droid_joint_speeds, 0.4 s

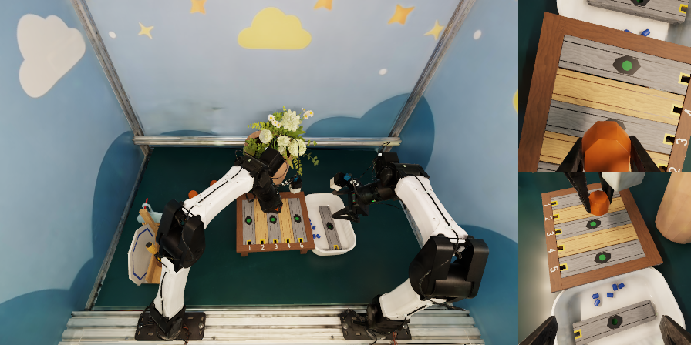R joints -3 91 81 -71 -45 -78, 314 -205 207, 14 69 -71, 98 -20 0, 91. L joints -38 117 109 -64 15 33, 337 -13 155, 8 -39 -92, -96 -27 3, 37. Camera -125 58 890, 64 -1 -77, 0 -100 2

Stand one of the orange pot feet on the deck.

[0.00, 0.00, 0.00, 0.00, 0.00, 0.00, 0.00, -0.05, 0.04, -0.17, 0.22, 0.00, -0.02, 1.00]
